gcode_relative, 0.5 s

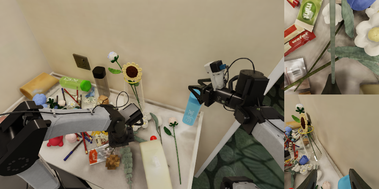R 327 -202 283, 76 60 -27, 62 -79 -1, 55. L 211 83 37, 15 -5 -99, 19 -98 8, 0. Camera -119 1 704, 68 0 -73, 1 -100 0

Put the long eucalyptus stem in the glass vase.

T1 G91 G1 X0.0 Y0.0 Z0.0 A0.0 B0.0 C0.0 S54.2
T2 G91 G1 X23.2 Y-2.5 Z101.3 A-0.5 B-17.1 C-4.0 S0.0
